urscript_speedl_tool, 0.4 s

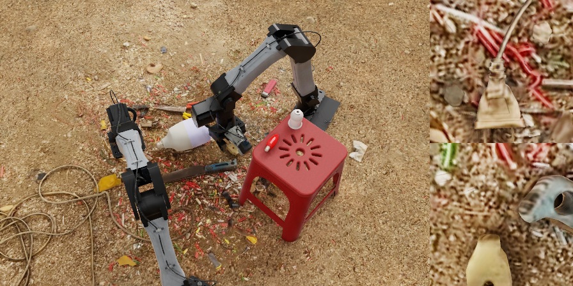R 46 1419 878, 11 98 -18, -81 -2 -59, 53. L -280 1411 861, -12 92 36, 95 0 32, 44. Camera 1452, 0 85 53, 100 0 0

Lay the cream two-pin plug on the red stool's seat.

speedl(in_tool([0.002, -0.004, 0.033, 0.02, 0.00, 0.00]), a=5) # right
rq_move(105) # right
speedl(in_tool([0.001, -0.003, 0.068, 0.01, 0.00, -0.02]), a=5) # left
rq_move(136) # left
